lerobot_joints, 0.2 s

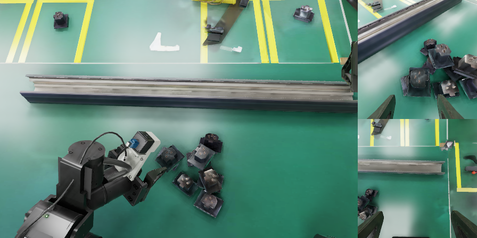R joints -12 77 99 -84 -6 -11, 274 -269 304, 47 2 -88, 1 -100 -1, 92. L joints -18 30 13 -22 22 16, 192 102 88, 57 -58 -58, -70 -71 1, 56. Camera -5 1 699, 44 7 -89, 4 -100 -6
{"right_j1.pos": -12.2, "right_j2.pos": 76.7, "right_j3.pos": 98.7, "right_j4.pos": -84.4, "right_j5.pos": -6.4, "right_j6.pos": -11.0, "right_grip.pos": 100, "left_j1.pos": -18.2, "left_j2.pos": 30.0, "left_j3.pos": 13.2, "left_j4.pos": -22.2, "left_j5.pos": 21.8, "left_j6.pos": 15.8, "left_grip.pos": 61}

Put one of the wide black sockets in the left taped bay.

{"right_j1.pos": -12.2, "right_j2.pos": 76.7, "right_j3.pos": 98.7, "right_j4.pos": -84.4, "right_j5.pos": -6.4, "right_j6.pos": -11.0, "right_grip.pos": 100, "left_j1.pos": -24.0, "left_j2.pos": 36.8, "left_j3.pos": 11.6, "left_j4.pos": -11.9, "left_j5.pos": 18.0, "left_j6.pos": 11.8, "left_grip.pos": 60}
